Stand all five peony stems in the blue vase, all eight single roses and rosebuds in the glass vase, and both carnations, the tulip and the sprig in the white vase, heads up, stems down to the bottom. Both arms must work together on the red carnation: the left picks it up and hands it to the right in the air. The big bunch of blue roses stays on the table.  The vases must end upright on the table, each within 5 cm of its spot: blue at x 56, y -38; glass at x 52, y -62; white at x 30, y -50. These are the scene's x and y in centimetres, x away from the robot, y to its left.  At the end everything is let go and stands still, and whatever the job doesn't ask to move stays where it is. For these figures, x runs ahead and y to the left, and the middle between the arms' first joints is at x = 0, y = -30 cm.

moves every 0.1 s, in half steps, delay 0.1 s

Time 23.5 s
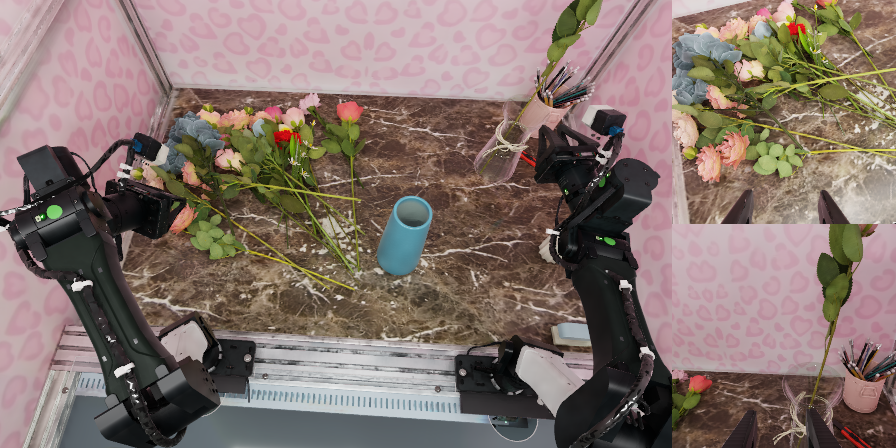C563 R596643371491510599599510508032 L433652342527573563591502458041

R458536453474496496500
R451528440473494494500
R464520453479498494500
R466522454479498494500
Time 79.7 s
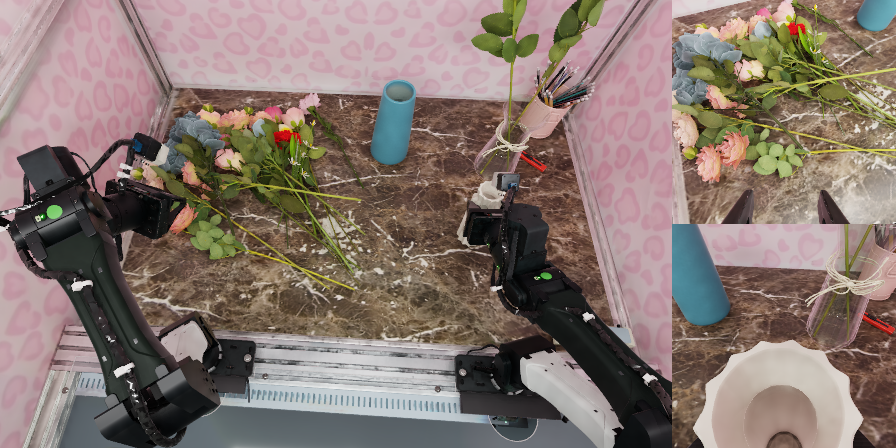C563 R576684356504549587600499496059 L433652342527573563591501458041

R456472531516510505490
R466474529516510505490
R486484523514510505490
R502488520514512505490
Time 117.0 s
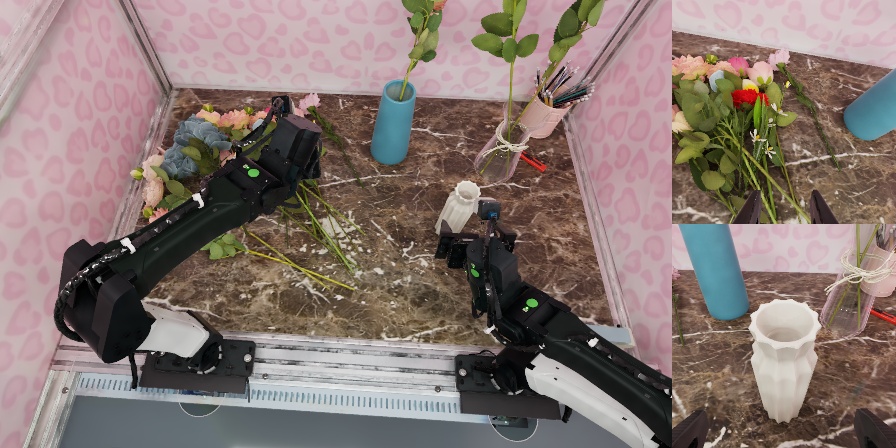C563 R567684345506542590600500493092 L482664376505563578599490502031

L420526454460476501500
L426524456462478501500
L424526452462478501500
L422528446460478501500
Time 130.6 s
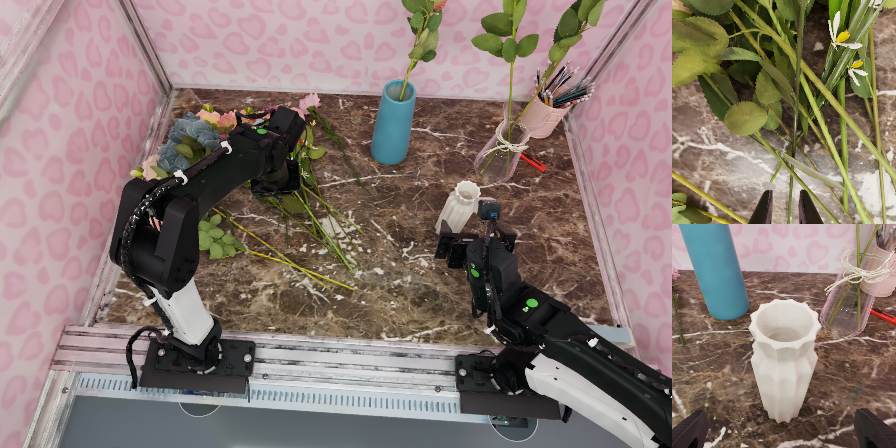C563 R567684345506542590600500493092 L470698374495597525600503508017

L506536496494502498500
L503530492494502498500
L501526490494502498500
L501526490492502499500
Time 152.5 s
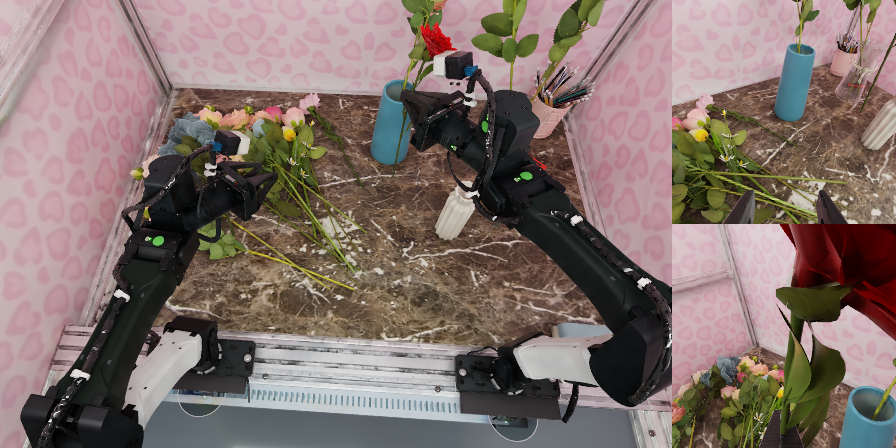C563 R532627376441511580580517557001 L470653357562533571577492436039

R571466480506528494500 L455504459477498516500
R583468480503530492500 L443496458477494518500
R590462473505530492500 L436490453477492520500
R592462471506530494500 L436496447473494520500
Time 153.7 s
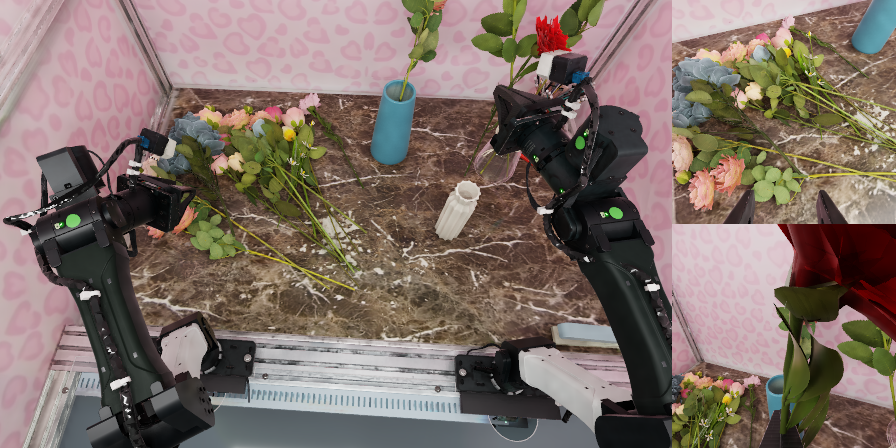C563 R565618369467509594594513532001 L435651346529567569591502459039

R501552486504492496500 L495500464486504505500
R495548492506492496500 L508500473490506501500
R500546496508496497500 L515496481494506498500
R500540498510498497500 L515494485
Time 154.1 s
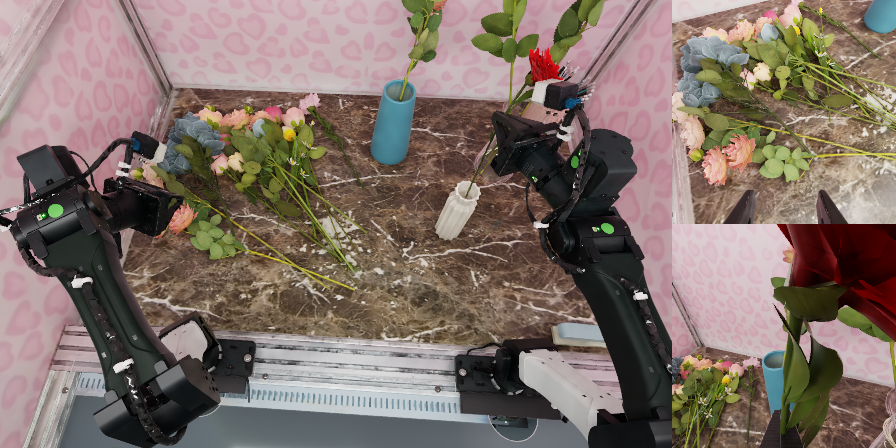C563 R566633367464516592593515534001 L431653343526573563591503459039

R500546500510498497500 L513490487
R502550502510500497500 L513490487
R502522500512500497500 L511490489
R502524500512500499500 L510494493
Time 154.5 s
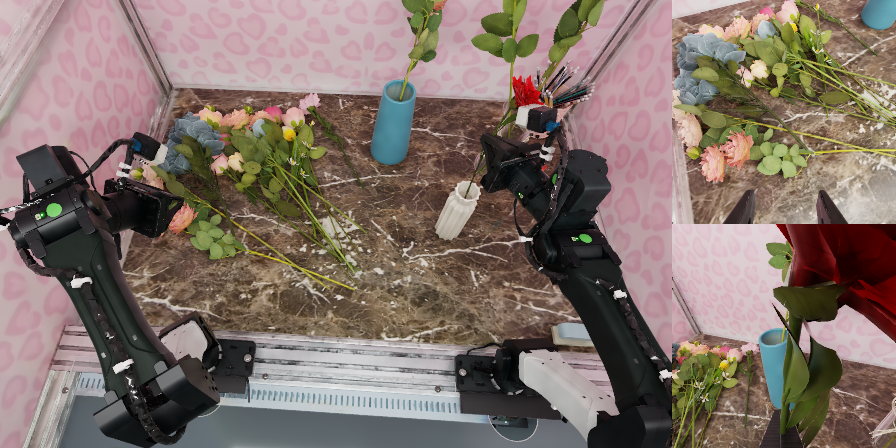C563 R566647367463520591593517534001 L432652342527574562591502459039

R502528504512500499500 L508496495
R502528502510500499500 L506498498
R504540504508500497500 L504496500
R504536506508500499500 L504496502
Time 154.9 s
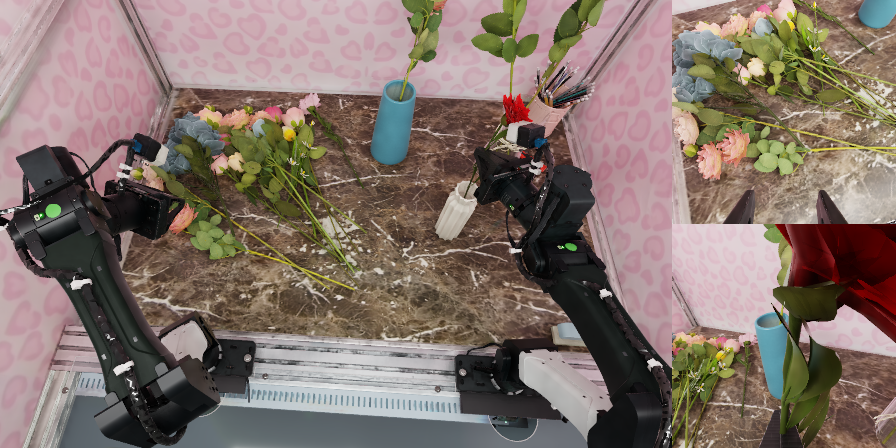C563 R566654367463520591593517534001 L432652341527574562591502459039

R503536508508500499500 L502498502
R503532508506500500500
R500518506510500499500
R502510504510500499500
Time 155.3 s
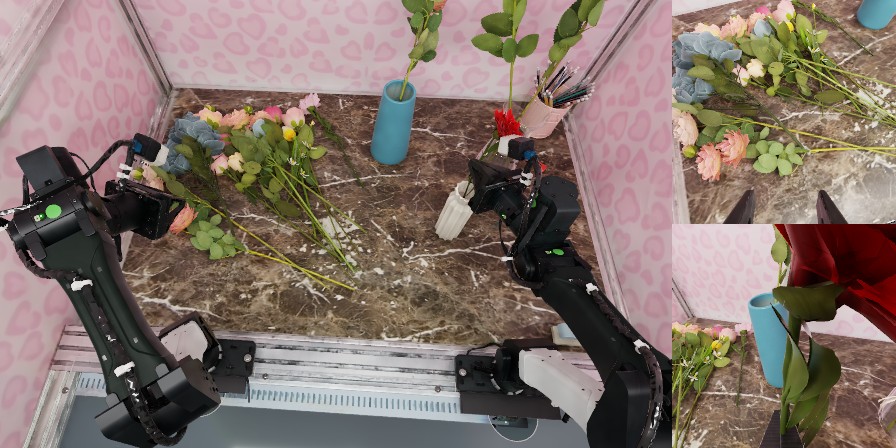C563 R566663367463522590593518533001 L433652341527573562591501458039

R502506504510500499500
R502502504510500499500
R502496504508500499500
R502498504508500499500
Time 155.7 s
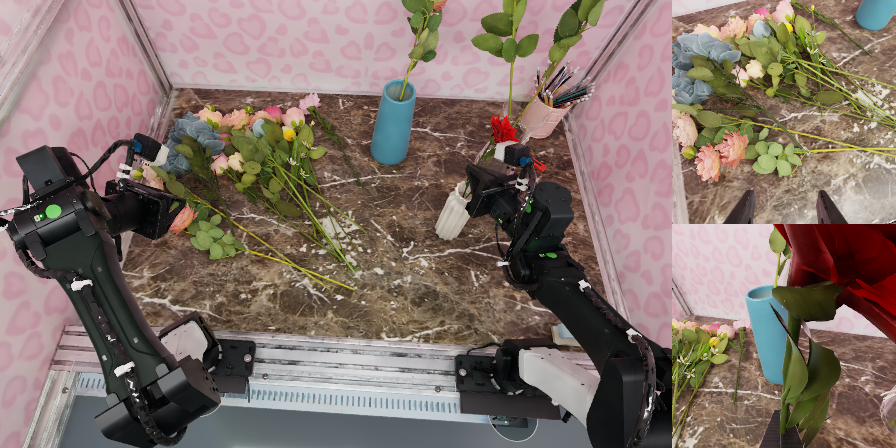C563 R566668367463522590593518533001 L433652341528573562591501458039

R502500504508500499500
R502506504506500500500
R502506502
R502498502506500500500
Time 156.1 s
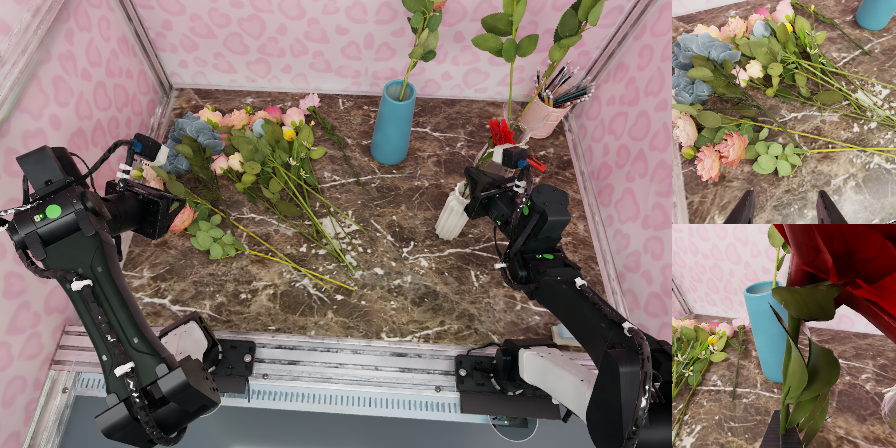C563 R566670368463522590593518533001 L433652341528573562591501458039

R502492502508500499500
R502490502506500500500
R502490502506500500500
R502490502
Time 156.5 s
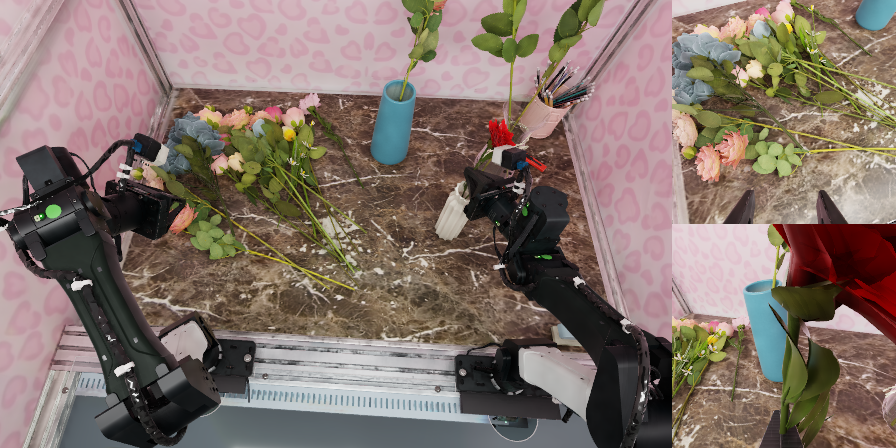C563 R566670368463522590593517534001 L433652341528573562591501458039

R502492502
R502492502
R500496500
hold
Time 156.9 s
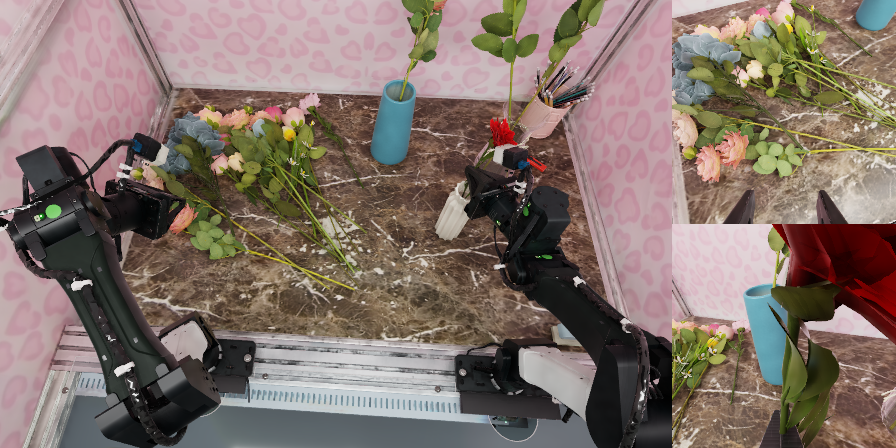C563 R566669368463520591593517534001 L433652341528573562591501458039

hold
hold
hold
R500500500500500498532
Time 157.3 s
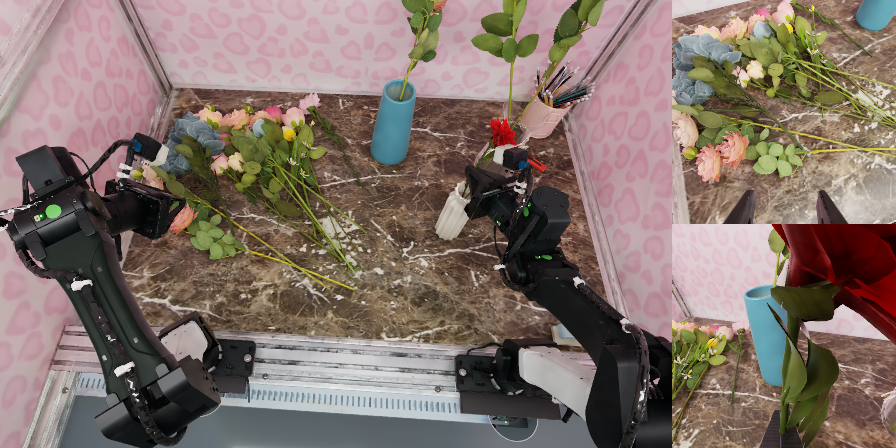C563 R566669368463519591593517534001 L433652341528573562591501458039

R500500500500500498532
R500500500500500498521
hold
hold
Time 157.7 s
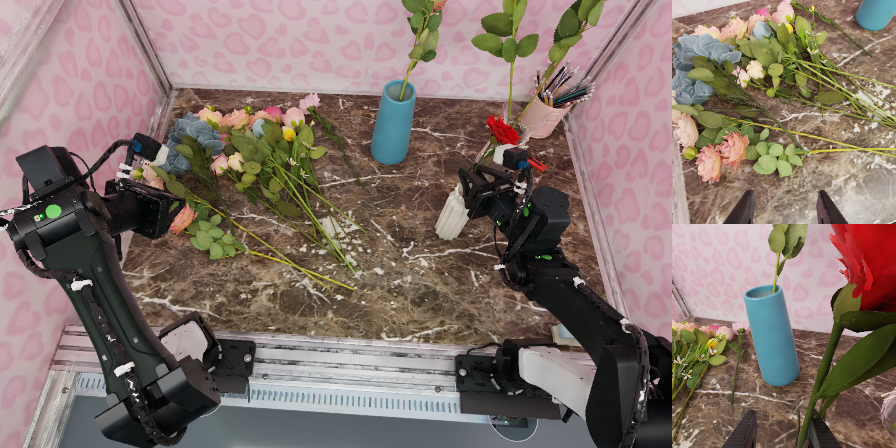C563 R566669368463519591593517534032 L433652341528573562591501458039

hold
R505498488
R512494473
R520490448
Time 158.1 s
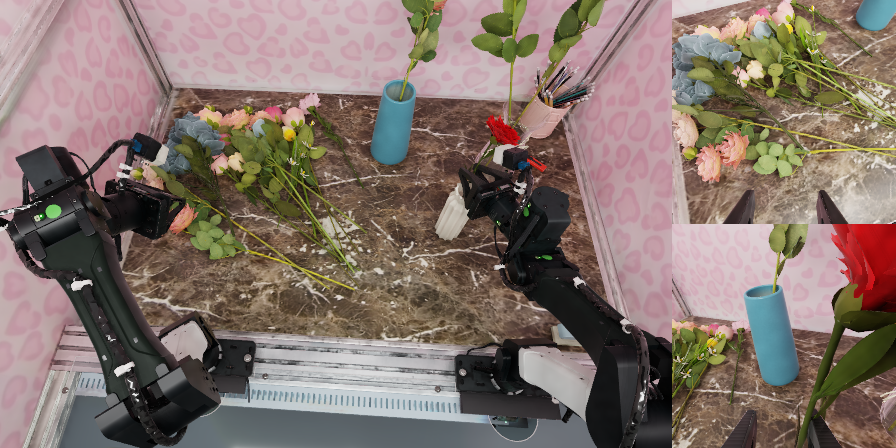C563 R567668367464519591593516534032 L433652341528573562591501458039

R527490432
R524498426
R519508432492496501500
R512518445488494501500
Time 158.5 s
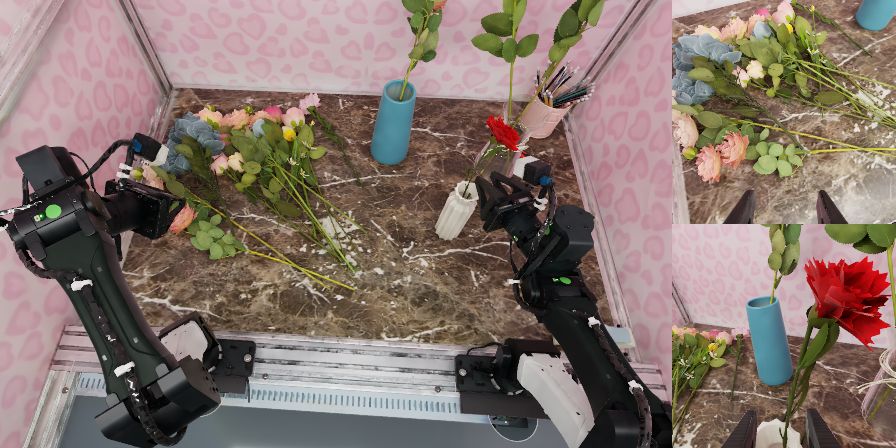C563 R572663358466514593594514532032 L433652341528573562591501458039

R507524455486494503500
R505524461486494503500
R501522466486494503500
R502520472488494501500
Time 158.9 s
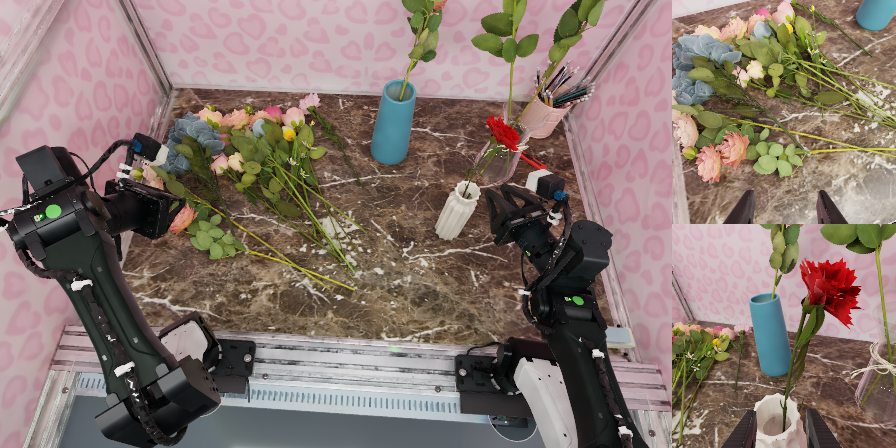C563 R575662351465515593593514533032 L433652341528573562591501458039

R500518476490494501500
R499514482492496503500
R499510482494496502500
R499506482496496502500
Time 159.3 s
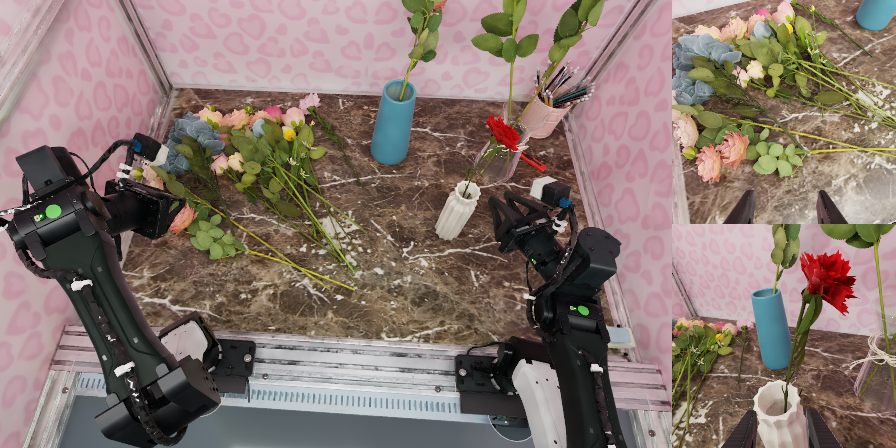C563 R576663348464517592593515533032 L433652341528573562591501458039

R502506480
R501506484
R497508488494498500500
R496508494494498500500
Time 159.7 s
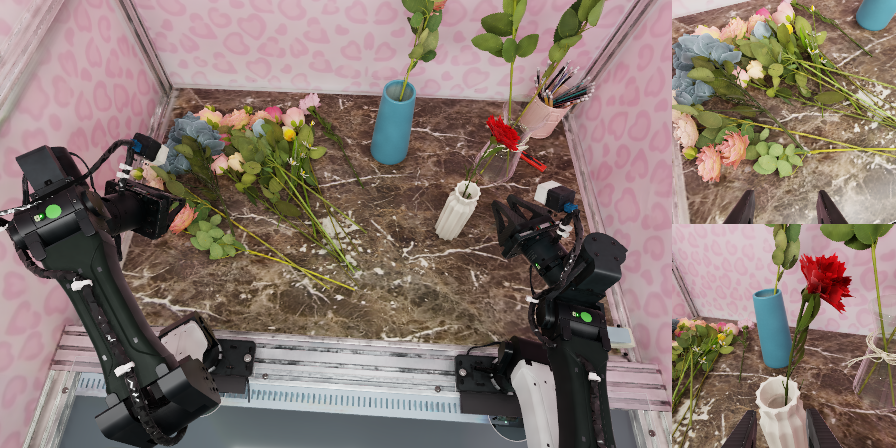C563 R577662345464517592593515534032 L433652341528573562591502458039

R496506496
R498502496
hold
hold
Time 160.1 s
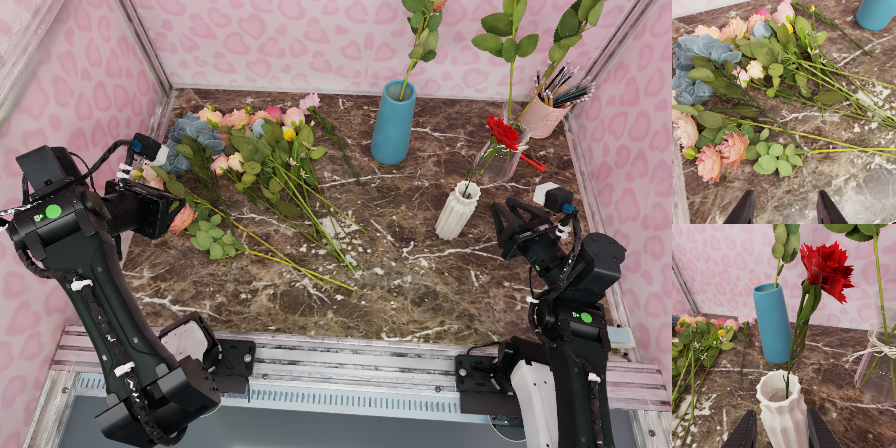C563 R576664345464518591593516533032 L433652341528573562591501458039

hold
hold
R500494500
R500494500
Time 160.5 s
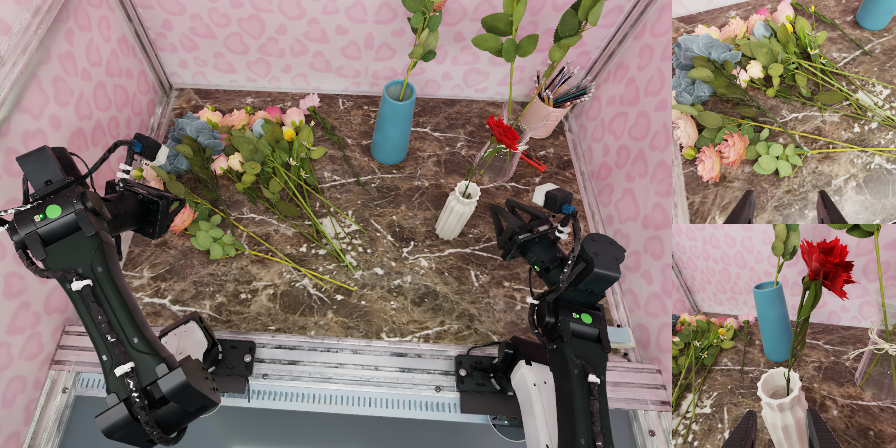C563 R576664345464519591593516533032 L433652341528573562591501458039

R500494500
R500494500
R500494500
R500494500
R500494500
R500494500
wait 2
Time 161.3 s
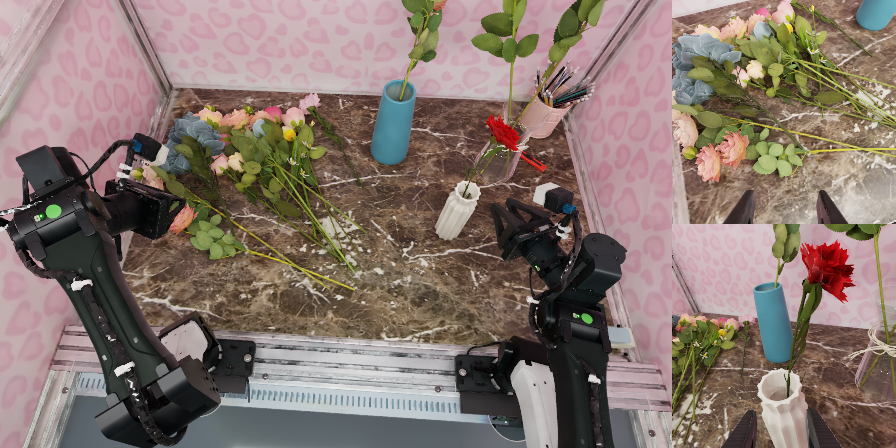C563 R576663345464519591593516533032 L433652341528573562591501458039

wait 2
L509506509496492500500
L518512519492484499500
L531522534486472497500
L532526546482458497500
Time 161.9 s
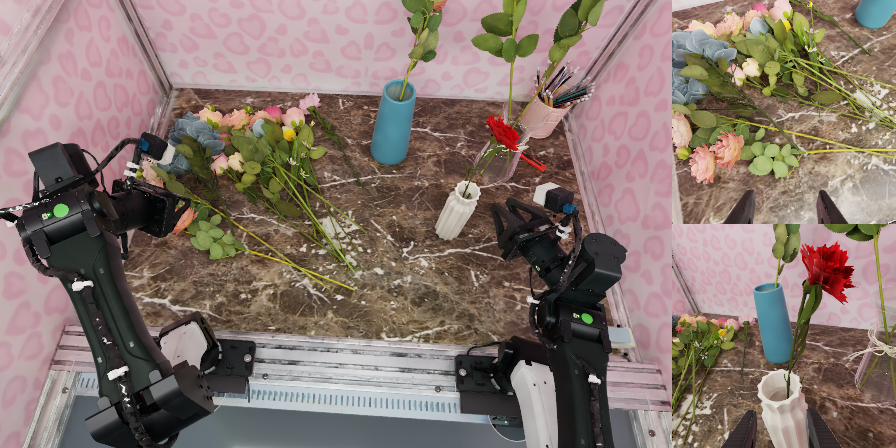C563 R576663345464519591593516533032 L437654343528576559591499459039

L526528556478444498495
L519528563478434498495
L513528567480430498494
L513530569480428500500
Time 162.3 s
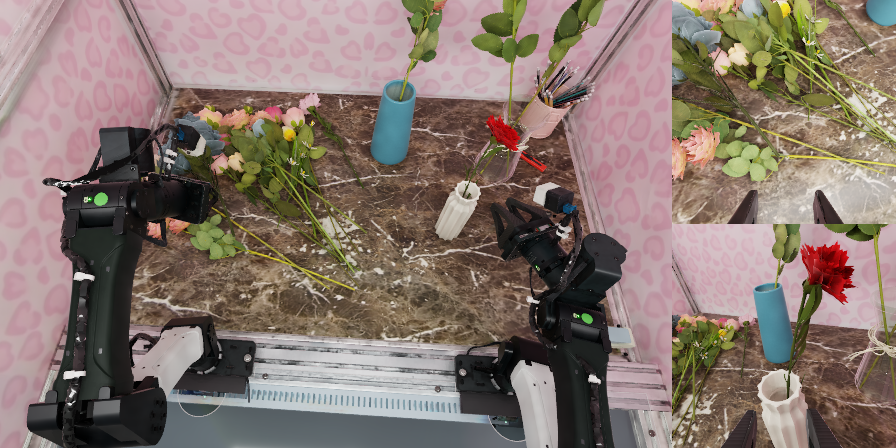C563 R576663345464519591593516533032 L445659348521582552596494472034

L515522569484430499500
L521510569488432499500
L525500568490434499495
L529504566490436499495
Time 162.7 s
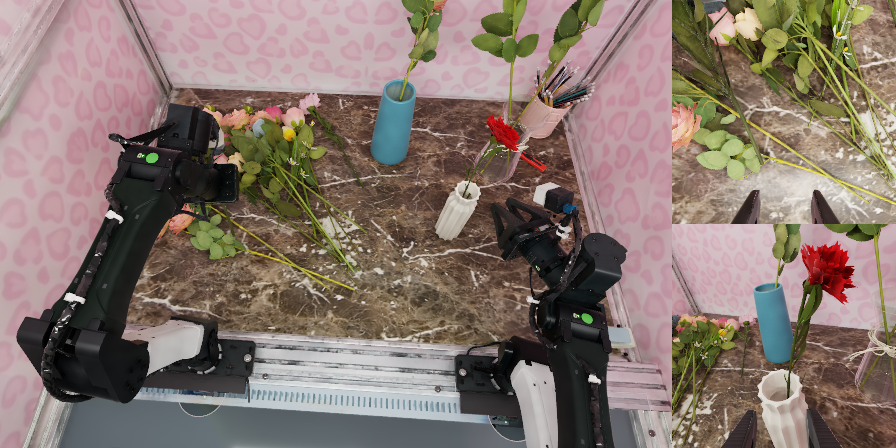C563 R576663345464519591593516533032 L452668359507591540600491502030

L531512562486438499495
L532518554484440499500
L532520550480440502495
L534522546480442502500
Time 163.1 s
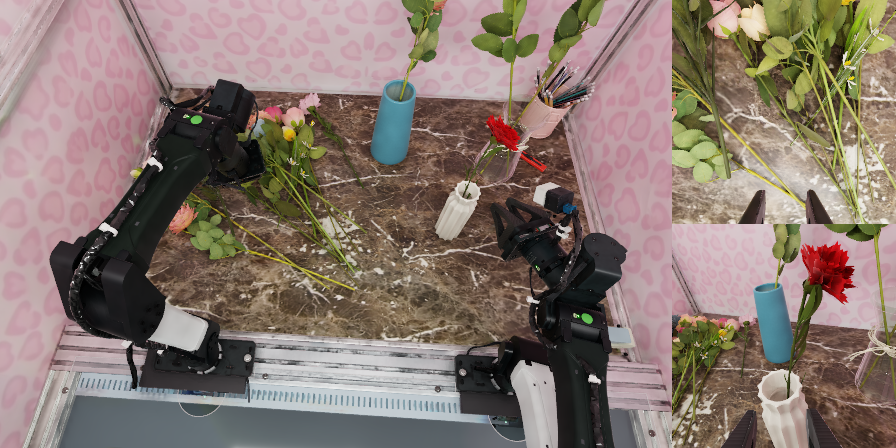C563 R576663345464519591593516533032 L458672368501595532596491526025

L535524541478444502500
L535526537476444502500
L535528535474446502495
L537532535474446502495
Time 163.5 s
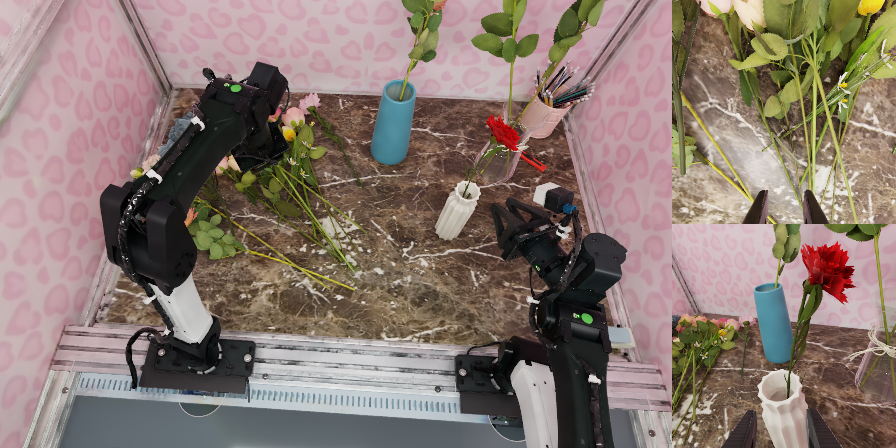C563 R576663345464519591593516533032 L466678377497598521587493550022

L534546529474454504500
L532556524476460504500
L527558516478468504500
L519556511484476505500
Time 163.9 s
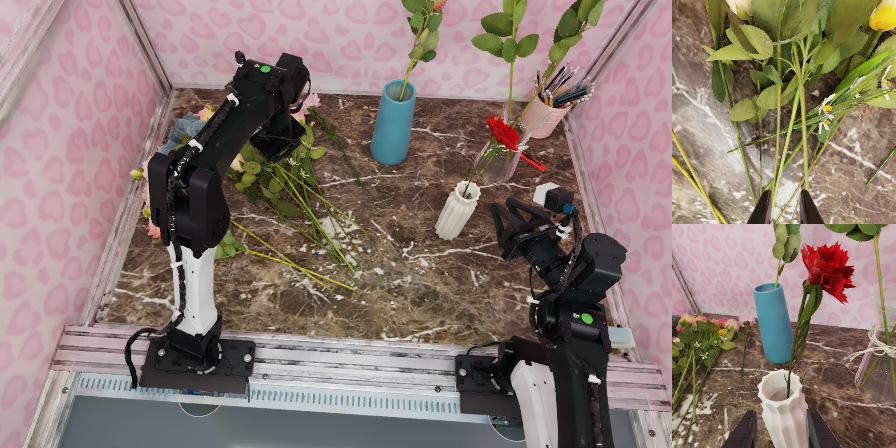C563 R576663345464519591593516533032 L473687387495600508573498569018

L513548507490486505500
L508542503492492507500
L508536505496496504500
L508536505496496506500
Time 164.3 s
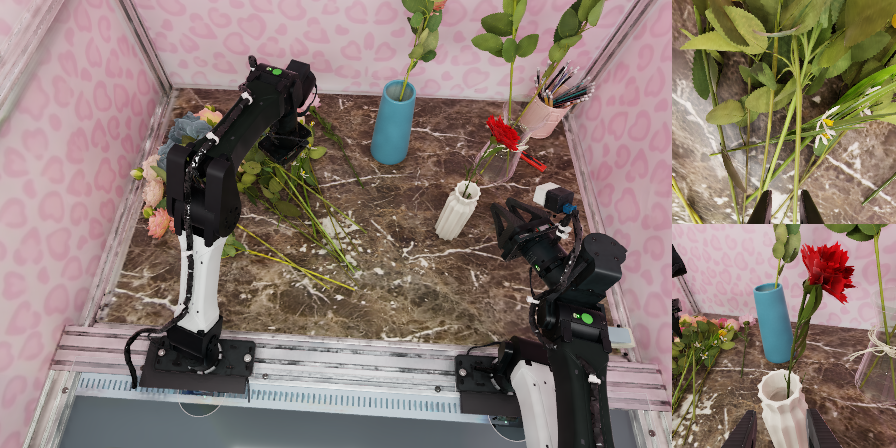C563 R576663345464519591593516533032 L474693389495600505569500572018

L506530504496498506500
L504530500496498506500
L504530498496498506500
L504530498494498506500
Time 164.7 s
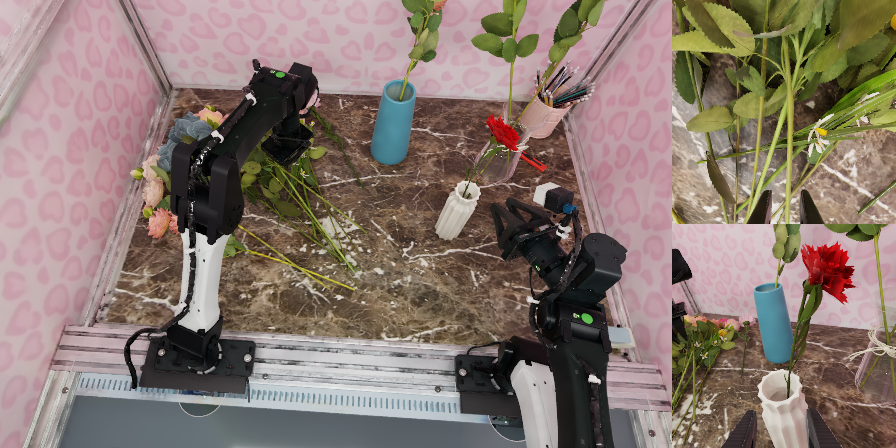C563 R576663345464519591593516533032 L475696391495600506568499573018

L504532498495498508500
L504532498495500508500
L502526498497500508500
L502518496497500508500
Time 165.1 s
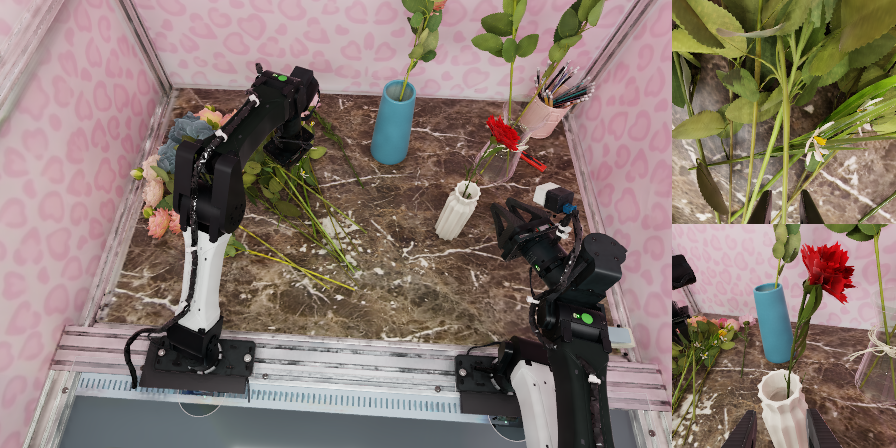C563 R576663345464519591593516533032 L475699391495600505568499573018

L499516492495500508500
L499516490495500508500
L499514490495500508500
L499514490495500508500
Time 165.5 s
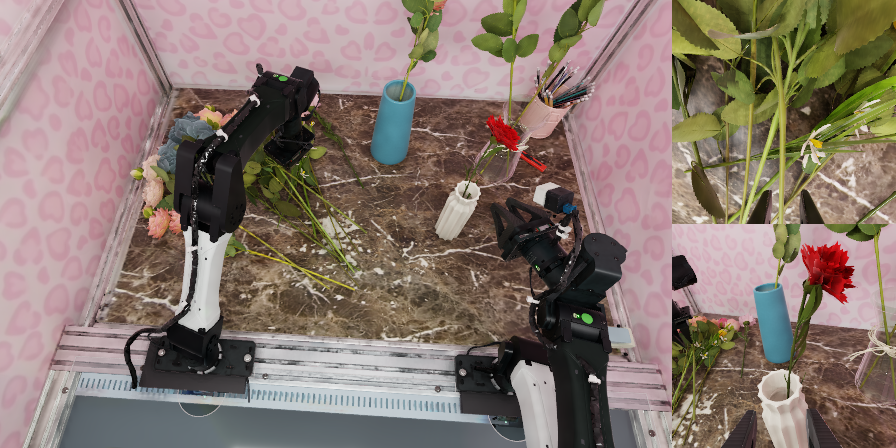C563 R576663345464519591593516533032 L476699392496600505568499573018

L497512490495500508500
L495506492496500506500
L494498494
L494494496
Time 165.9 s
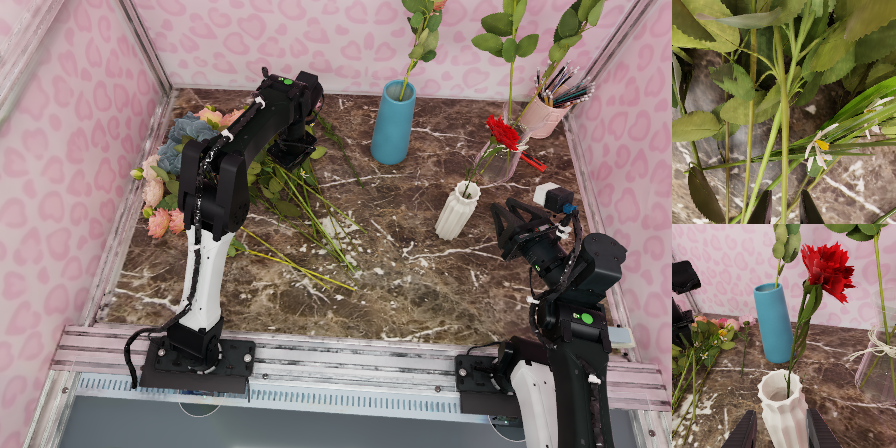C563 R576663345464519591593516533032 L476702391493600503568502573018

L496494498
L498494500
L498496500
L500496502
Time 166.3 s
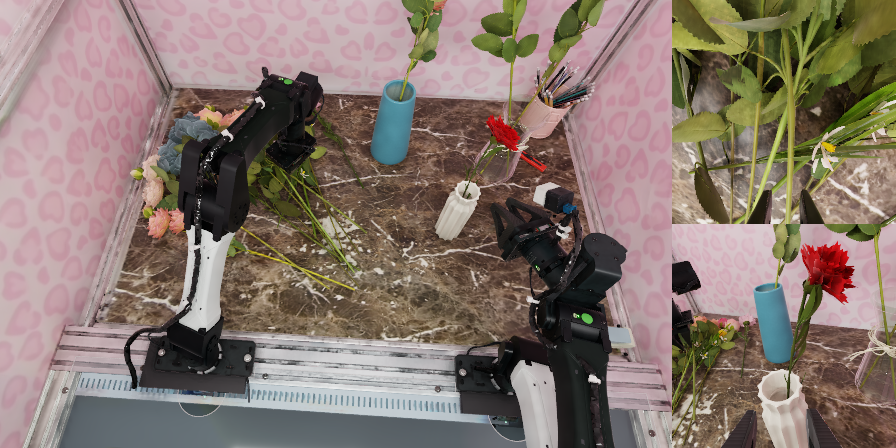C563 R576663345464519591593516533032 L475702390492600503568504573018

L500496502
L494504506
L489514513
L485526517
L485536517
L481542518
L485538515
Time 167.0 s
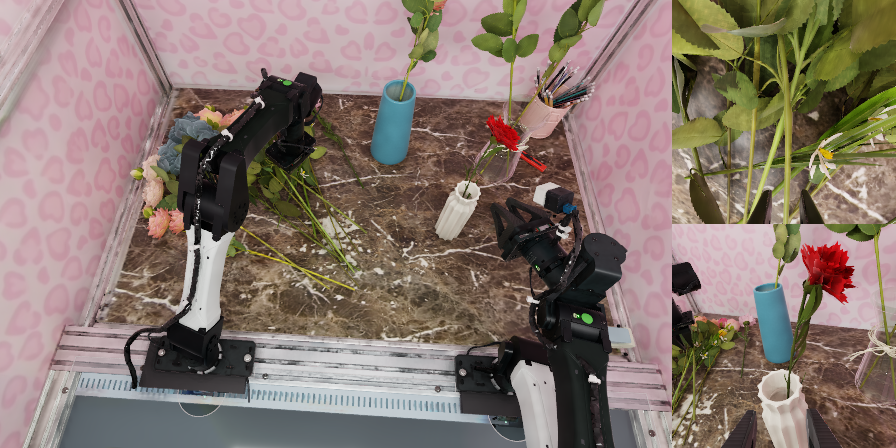C563 R576663345464519591593516533032 L474703391492600503568503573018

L489536513
L493536511
L492538507
L493538509
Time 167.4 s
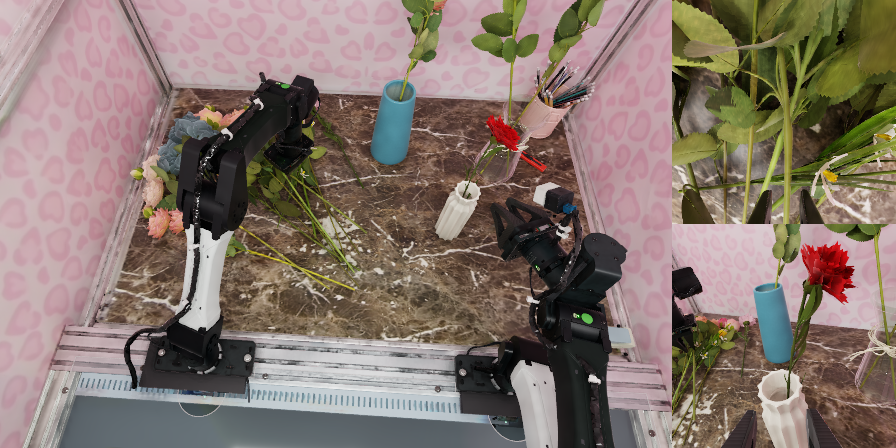C563 R576663345464519591593516533032 L474706392492600504568502573018

L492538507
L491538509
L490532507
L492528507
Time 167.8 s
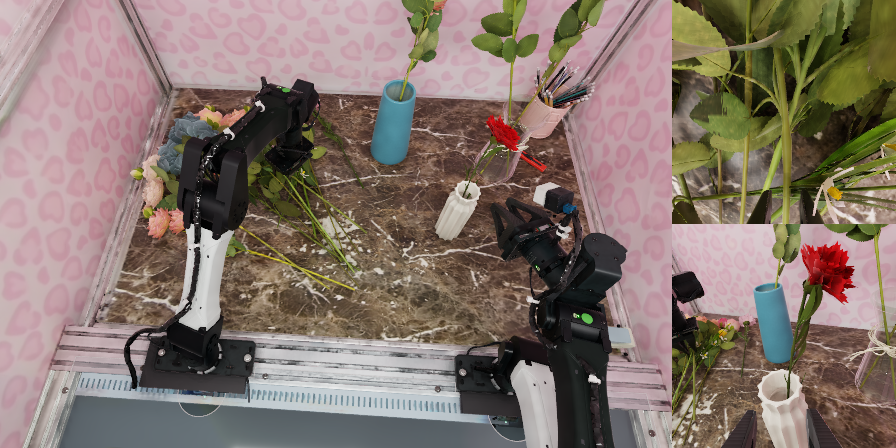C563 R576663345464519591593516533032 L474708393492600504568502573018

L492522505
L492522505
L492522503
L492520503
